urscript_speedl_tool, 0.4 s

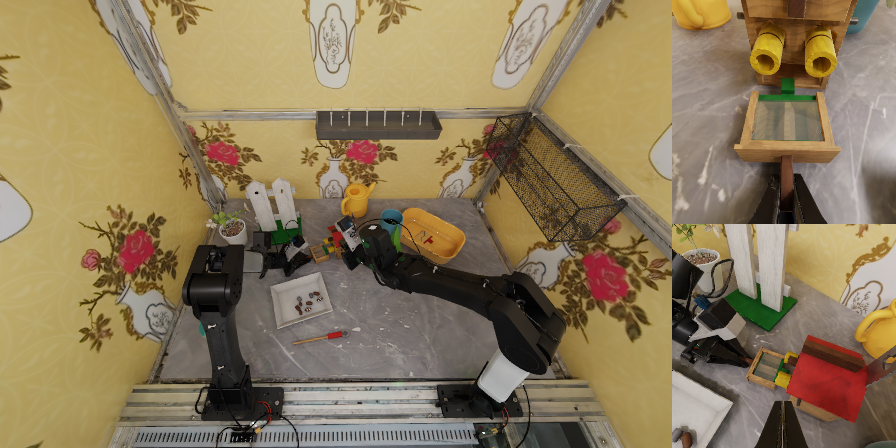R 15 634 452, -57 47 67, 73 -8 67, 0. L -115 789 493, 79 49 36, 41 -1 -91, 8. Camera 802, -1 77 64, 100 1 0

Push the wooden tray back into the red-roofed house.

speedl(in_tool([0.028, 0.054, 0.042, -0.49, 0.13, 0.27]), a=5) # right
rq_move(255) # right
speedl(in_tool([-0.002, -0.001, 0.003, 0.01, -0.02, 0.00]), a=5) # left
rq_move(255) # left
